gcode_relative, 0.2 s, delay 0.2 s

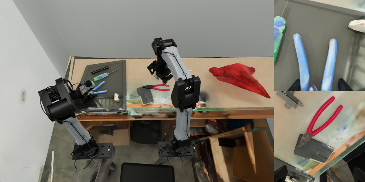R 368 -139 153, -4 0 -100, -77 -64 3, 94. L 345 256 35, 44 -69 -57, -88 -46 -12, 53. Camera -159 13 937, 49 -3 -87, -2 -100 2

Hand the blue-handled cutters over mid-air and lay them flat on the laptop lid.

T1 G91 G1 X0.4 Y0.0 Z0.5 A0.0 B0.0 C0.0 S94.6
T2 G91 G1 X-0.9 Y2.4 Z11.8 A1.0 B-2.0 C0.4 S54.5
